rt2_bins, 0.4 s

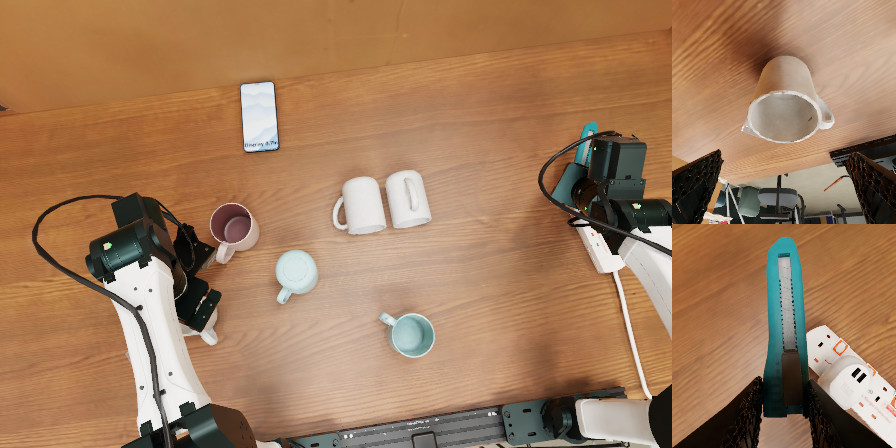R 410 -343 135, 45 -29 -84, -53 -85 1, 32. L 291 380 162, -25 17 -95, -52 -85 -1, 94. Camera 225 124 957, 20 -3 -98, -15 -99 0

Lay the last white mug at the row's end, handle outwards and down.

0 126 126 128 128 126 130 255 128 129 123 129 130 127 9
